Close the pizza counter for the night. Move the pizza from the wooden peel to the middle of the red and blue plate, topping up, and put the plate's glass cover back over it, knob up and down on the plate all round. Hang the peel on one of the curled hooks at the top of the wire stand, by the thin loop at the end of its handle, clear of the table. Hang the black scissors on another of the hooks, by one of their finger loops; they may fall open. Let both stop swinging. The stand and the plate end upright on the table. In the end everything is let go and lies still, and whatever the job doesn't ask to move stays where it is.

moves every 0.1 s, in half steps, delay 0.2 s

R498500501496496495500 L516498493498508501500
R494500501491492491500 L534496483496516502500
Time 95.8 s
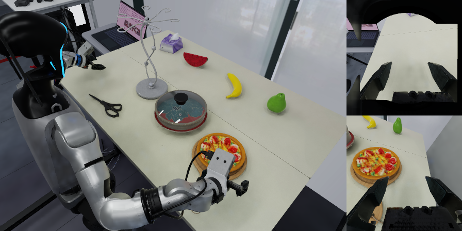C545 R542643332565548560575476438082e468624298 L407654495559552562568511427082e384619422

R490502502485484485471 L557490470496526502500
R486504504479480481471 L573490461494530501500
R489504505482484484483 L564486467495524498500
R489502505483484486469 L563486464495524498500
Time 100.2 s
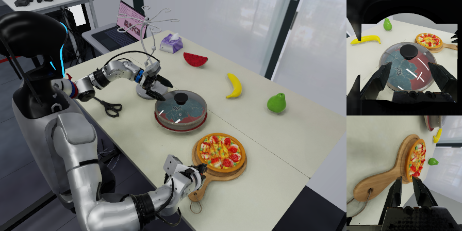C545 R522655344546561565536420549022e463620292 L494638416588541474472499404082e414630414

L507486497
L507486497
L507486497
L505488498
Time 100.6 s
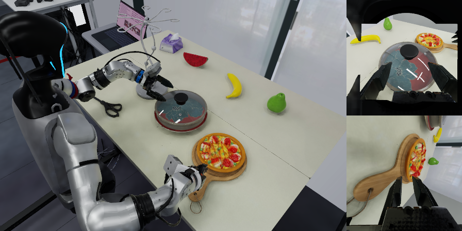C545 R522655343546560565536420548022e463620292 L495638416588541475473499404082e414630413

L504492498
L502496499
hold
hold
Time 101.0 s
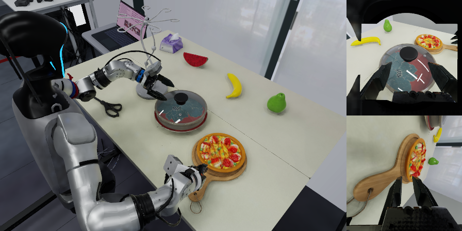C545 R522655343546560565536420548022e463620292 L495637416588540474472500404082e415630413

hold
R506508508 L514502496501498497500
R511514515 L525508493501496497500
R516522521 L537514490501494497500
R515526520 L538518492502494499500
R512526517 L534518492
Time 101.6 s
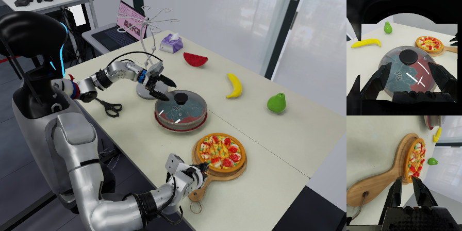C545 R524655346546560566536420548022e464621293 L498637415589538476473500404082e417630412

R507524512 L528516494503496501500
R507520510 L522516495
R507514510 L517514495
R506512508 L515512495
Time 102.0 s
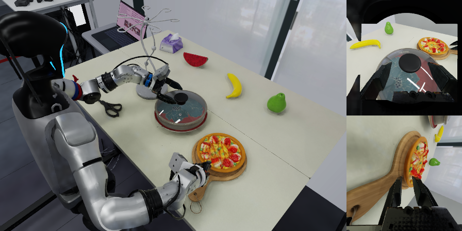C545 R526659349546560565536420548022e467623297 L504639413590537478476501403082e421629410

R502508505 L512510497
R503508507 L511510495
R504508509 L514510496
R505510511 L515508494
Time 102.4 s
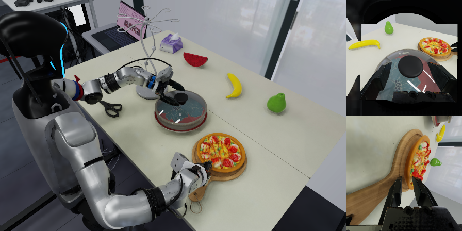C545 R527661350546560565536420548022e468624298 L507640413590538479477501403082e423628408

R502508505498500501478 L509508496500500500460
R498506501496498502479 L503506497500500500460
R497506499496498502489 L501504497500500500460
R497506499497498503489 L499506498501500502460
